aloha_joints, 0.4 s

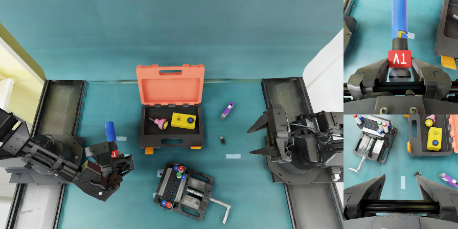R joints -3 -56 53 1 52 -1, 5 -248 223, 3 64 -77, 100 -3 1, 59. L joints -26 6 36 31 79 -147, -2 222 79, 64 17 -75, 25 -97 0, 40. Camera -202 -7 873, 42 1 -91, 0 -100 -2
[-0.458, 0.108, 0.635, 0.539, 1.381, -2.560, 0.52, -0.047, -0.970, 0.926, 0.020, 0.911, -0.025, 0.77]

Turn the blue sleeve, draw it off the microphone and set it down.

[-0.483, -0.028, 0.619, 0.681, 1.411, -2.383, 0.00, -0.047, -0.970, 0.926, 0.020, 0.911, -0.025, 0.78]
